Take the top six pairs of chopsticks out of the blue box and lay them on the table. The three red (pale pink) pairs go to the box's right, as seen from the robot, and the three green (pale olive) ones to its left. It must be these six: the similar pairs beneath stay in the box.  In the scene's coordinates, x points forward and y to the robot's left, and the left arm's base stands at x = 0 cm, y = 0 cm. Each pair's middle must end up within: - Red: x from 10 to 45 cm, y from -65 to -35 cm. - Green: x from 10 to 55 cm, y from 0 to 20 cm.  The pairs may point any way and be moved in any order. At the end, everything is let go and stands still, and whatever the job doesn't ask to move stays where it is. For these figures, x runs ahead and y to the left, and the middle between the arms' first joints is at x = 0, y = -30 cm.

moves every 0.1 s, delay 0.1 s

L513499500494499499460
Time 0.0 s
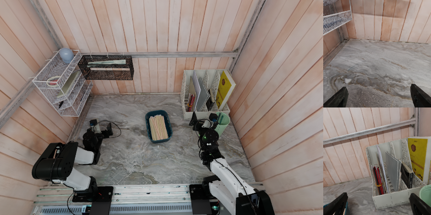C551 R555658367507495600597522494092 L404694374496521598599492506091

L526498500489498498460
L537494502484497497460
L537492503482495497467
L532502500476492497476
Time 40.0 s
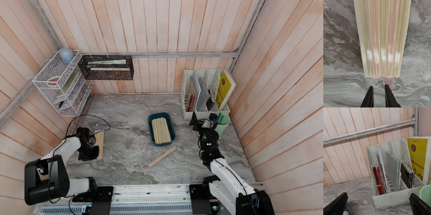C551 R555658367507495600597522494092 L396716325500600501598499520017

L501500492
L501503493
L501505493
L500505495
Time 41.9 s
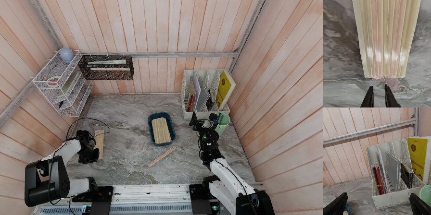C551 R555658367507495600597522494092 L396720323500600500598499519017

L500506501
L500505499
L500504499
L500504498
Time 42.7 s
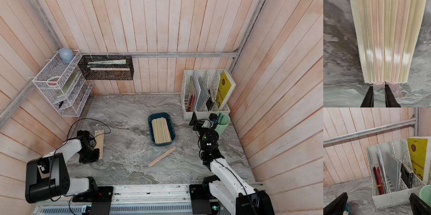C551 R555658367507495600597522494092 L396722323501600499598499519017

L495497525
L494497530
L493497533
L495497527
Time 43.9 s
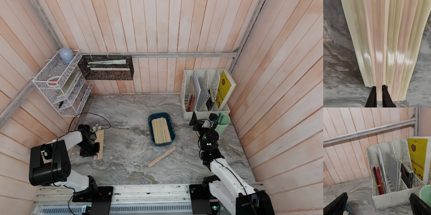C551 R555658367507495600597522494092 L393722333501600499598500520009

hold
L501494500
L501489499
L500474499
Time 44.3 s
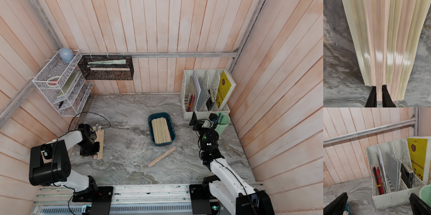C551 R555658367507495600597522494092 L393721334500600500598500520009

L501461498
L501467497
L502479494
L503494489497501499492
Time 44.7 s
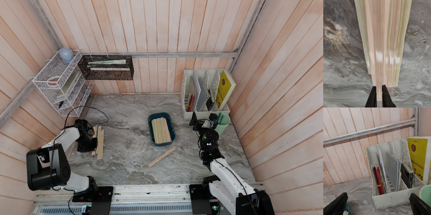C551 R555658367507495600597522494092 L393712336500600502598500520009

L503499489497501499492
L502499493
L501499495
L501499496
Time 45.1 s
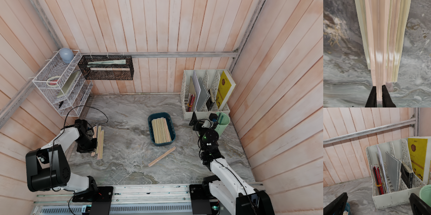C551 R555658367507495600597522494092 L393711334500600500598500520009

L501499497
L501500497
L501502497
L500502497
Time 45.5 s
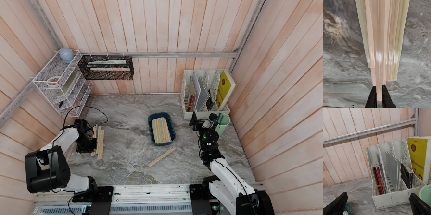C551 R555658367507495600597522494092 L393710334500600500598500520009

hold
hold
hold
hold
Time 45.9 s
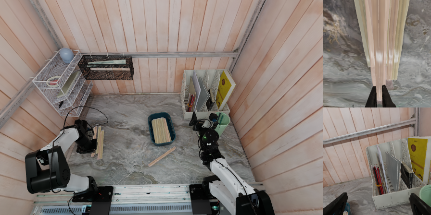C551 R555658367507495600597522494092 L393711333500600499598500519009

L503485500
L506471500
L515462500
L523459501501501500492
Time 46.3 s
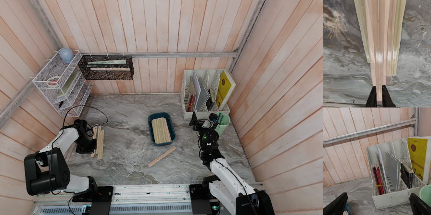C551 R555658367507495600597522494092 L394707333501600499598500518009

L533470496499505500492
L538480492498509500492
L541488491498511500492
L540492493499511500492
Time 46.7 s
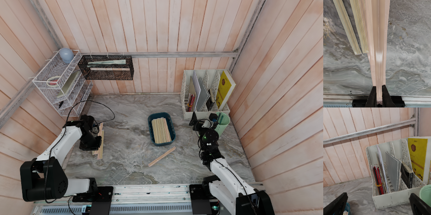C551 R555658367507495600597522494092 L405699332500600500600500507009

L540494496500511500492
L540495497500511500492
L541496497501511500492
L541496498501510500492
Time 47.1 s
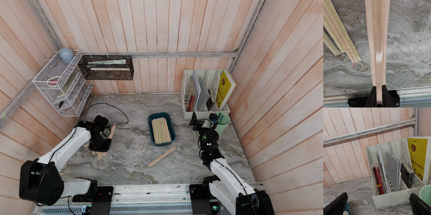C551 R555658367507495600597522494092 L419698329500600499599500488009

L542496500501510500492
L543496502501510500492
L544497502501511501492
L544498502501511501492
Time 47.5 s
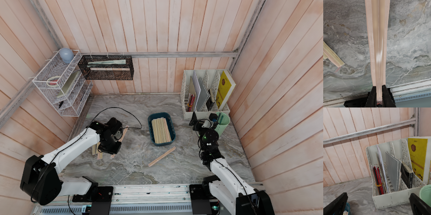C551 R555658367507495600597522494092 L433697326500600499596500471009

L544498503502511500492
L544498504502511500492
L545498504502511499492
L547498504502512499492
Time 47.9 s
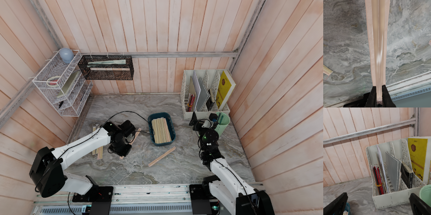C551 R555658367507495600597522494092 L446697324499600498589500455009

L548498503502512499492
L548499503502513499492
L548500502502513499492
L548500502502513500492
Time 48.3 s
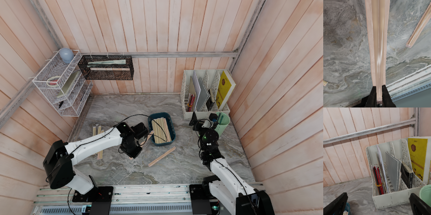C551 R555658367507495600597522494092 L460697323499600498581500441009

L548500501502514500492
L548500501501515500492
L546501500501516501492
L544501499501516501492
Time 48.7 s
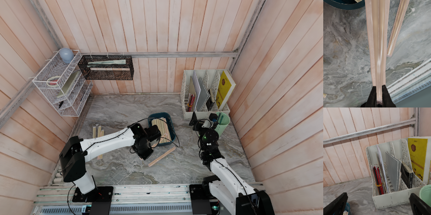C551 R555658367507495600597522494092 L475696322501600499570499429009

L544504497501514501492
L543506497501511502492
L540515497500506502492
L537523498500503502492
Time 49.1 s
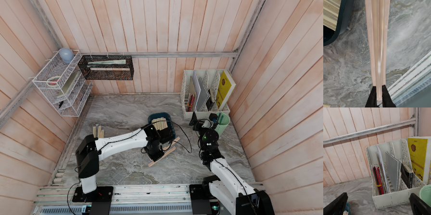C551 R555658367507495600597522494092 L490697320501600500559499419009

L527534499
L523538501
L518530503
L513529504502497499492
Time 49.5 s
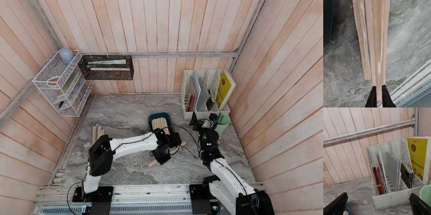C551 R555658367507495600597522494092 L497705319499600498556499417009

L508530503
L505532503
L505531503
L506525503
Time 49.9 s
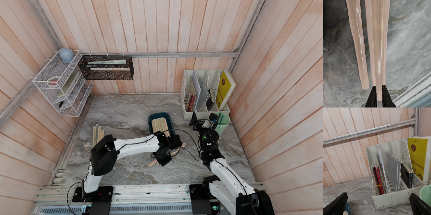C551 R555658367507495600597522494092 L498711319500600499557499418009

L506521503
L505520502
L503521502
L502522501
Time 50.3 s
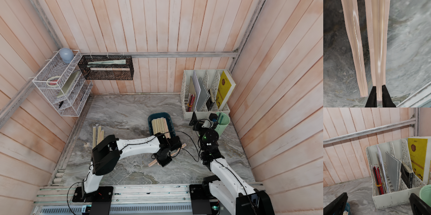C551 R555658367507495600597522494092 L499714319501600499557499418009

L502522501
L502521501
L503518502
L503515502
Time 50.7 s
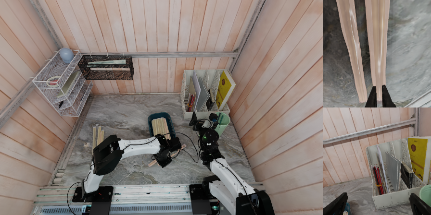C551 R555658367507495600597522494092 L499717319501600499557499418009

L502513501
L502512501
L501512501
L501510501
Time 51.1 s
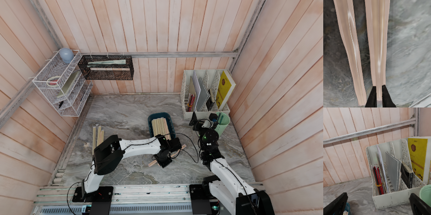C551 R555658367507495600597522494092 L499719319501600499557499418009

L500506501501499502514
L500501502501500501513
L501499502501500500511
L501498502
